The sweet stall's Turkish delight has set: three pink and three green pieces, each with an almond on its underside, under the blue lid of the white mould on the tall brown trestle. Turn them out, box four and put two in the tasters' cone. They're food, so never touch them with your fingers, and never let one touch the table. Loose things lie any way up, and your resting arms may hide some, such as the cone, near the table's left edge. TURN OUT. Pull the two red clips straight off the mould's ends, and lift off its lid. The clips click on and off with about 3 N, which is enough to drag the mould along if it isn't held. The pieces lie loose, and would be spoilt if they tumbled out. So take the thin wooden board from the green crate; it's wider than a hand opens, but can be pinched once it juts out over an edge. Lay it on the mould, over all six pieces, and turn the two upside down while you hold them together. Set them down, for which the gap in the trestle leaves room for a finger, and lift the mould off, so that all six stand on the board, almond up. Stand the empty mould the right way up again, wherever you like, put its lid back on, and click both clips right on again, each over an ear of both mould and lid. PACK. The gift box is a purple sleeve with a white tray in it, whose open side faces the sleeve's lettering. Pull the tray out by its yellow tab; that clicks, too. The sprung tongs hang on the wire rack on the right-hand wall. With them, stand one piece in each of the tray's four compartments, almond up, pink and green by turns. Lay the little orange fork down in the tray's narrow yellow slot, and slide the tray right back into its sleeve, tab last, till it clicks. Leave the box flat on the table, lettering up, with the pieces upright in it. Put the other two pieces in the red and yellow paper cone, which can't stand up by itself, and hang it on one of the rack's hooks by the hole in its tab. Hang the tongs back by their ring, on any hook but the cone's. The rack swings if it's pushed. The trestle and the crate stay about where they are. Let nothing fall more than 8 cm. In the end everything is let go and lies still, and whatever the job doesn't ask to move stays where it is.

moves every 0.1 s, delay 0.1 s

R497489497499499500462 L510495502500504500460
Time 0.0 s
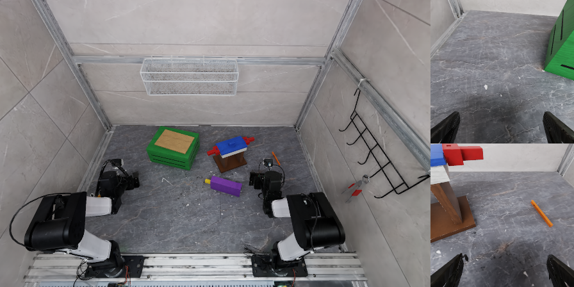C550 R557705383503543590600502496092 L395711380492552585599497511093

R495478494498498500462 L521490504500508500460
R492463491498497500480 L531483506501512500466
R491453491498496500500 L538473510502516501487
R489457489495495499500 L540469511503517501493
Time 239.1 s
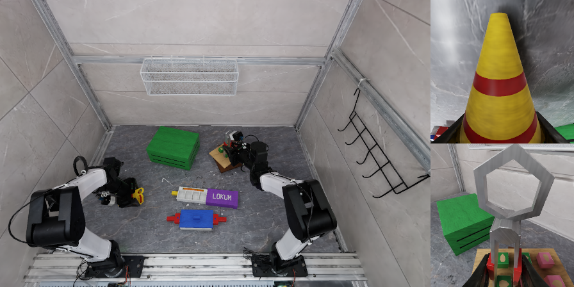C550 R512674398437521575577501564031 L413716353533594512473497596067

L499499502501500500490
L500499502
L500499502501500500504
L500499502
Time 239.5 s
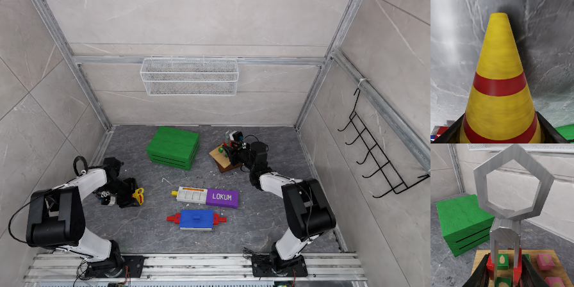C550 R512674399437520575577501564031 L413716353533594512473497596067

L500499502
L500499502501500500490
L500499502501500500504
L500499502
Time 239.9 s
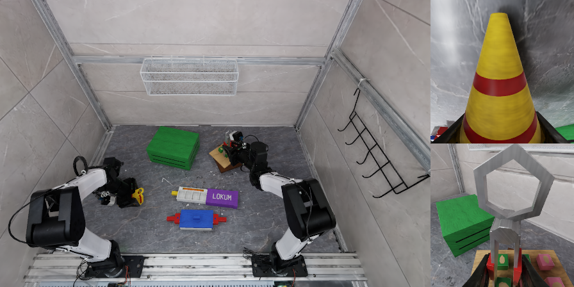C550 R512674399437520575577501564031 L413716353532594512473497596067

L500500502
L500500502500500500490
R500500500500500501492 L500500502500500500522
R500500500500500500492 L500500502500500500522
R500500500500500500492 L499500502500500500515
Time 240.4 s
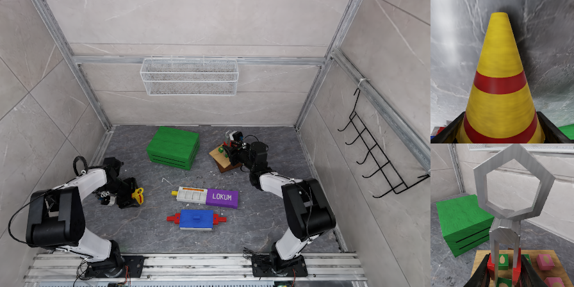C550 R512674399437520575577501564029 L413716353532594512473497596081

R500500500499500500492
R500500500499500500492
hold
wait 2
R500488500 L497487500
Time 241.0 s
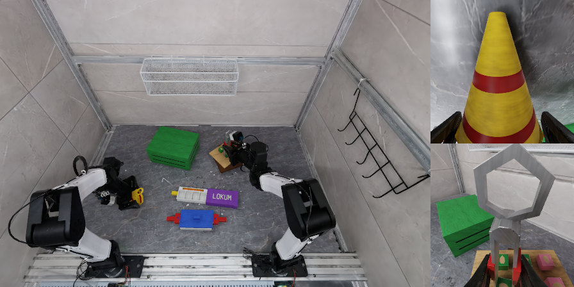C550 R512674399437520575577501564029 L413716353532594512473496596088

R500477499 L495474498
R499466499 L493463496
R499456498501499501490 L492458493
R490454492503495501490 L493457488
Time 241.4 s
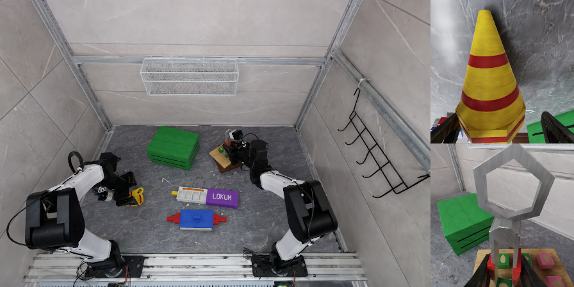C550 R512672399437523574577502564029 L411709355532594514473495596088

R482460486503492501490 L494458486
R470474477502487501490 L497472486502515501500
R463483472502483501490 L500485486508532503500
R464486472503483501490 L502495487511541504500
